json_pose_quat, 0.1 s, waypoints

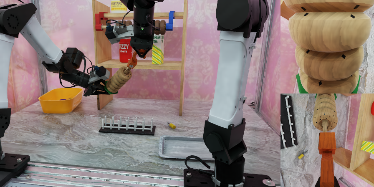R 285 -63 290, 65 14 -75, 75 2 66, 13. L 419 98 124, 41 -80 -44, -75 -2 -66, 20. Camera -508 -185 358, 96 15 -25, 16 -99 0
{"right": {"position": [0.285, -0.063, 0.290], "rotation": [0.205, 0.636, 0.685, 0.289], "gripper": 0.013}, "left": {"position": [0.419, 0.098, 0.124], "rotation": [0.072, 0.488, -0.696, 0.522], "gripper": 0.020}}

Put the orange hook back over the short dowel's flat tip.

{"right": {"position": [0.286, -0.062, 0.283], "rotation": [0.207, 0.635, 0.687, 0.287], "gripper": 0.000}, "left": {"position": [0.420, 0.097, 0.123], "rotation": [0.072, 0.491, -0.694, 0.522], "gripper": 0.008}}
